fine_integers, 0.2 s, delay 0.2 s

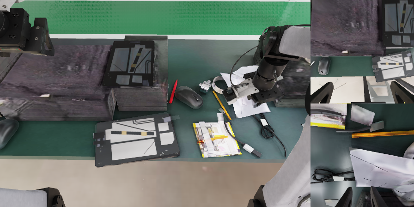R 361 -312 74, 12 -11 -99, 97 23 9, 30. L 272 272 325, 50 -2 -87, 0 -100 2, 92. Camera -76 -1 567, 65 1 -76, 2 -100 0
36082,-31228,7418,18498,23356,-135,3033,27198,27175,32475,30182,56,8010,9200

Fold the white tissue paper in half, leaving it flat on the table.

35485,-31021,6937,18364,23770,-535,2979,27198,27174,32477,30182,56,8010,9200
